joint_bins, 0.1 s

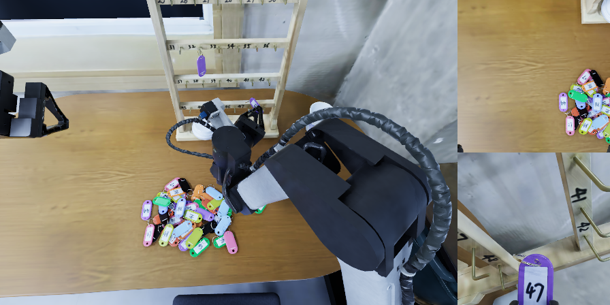R joints 37 123 52 71 63 -69, 451 -76 138, 90 -44 1, -18 -34 92, 21. L joints 13 76 98 -85 6 12, 269 273 310, 46 0 -89, 0 -100 0, 93. Camera 55 3 548, 56 -2 -83, -2 -100 1

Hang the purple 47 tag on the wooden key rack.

128 128 128 128 128 128 44 128 128 128 128 128 128 255
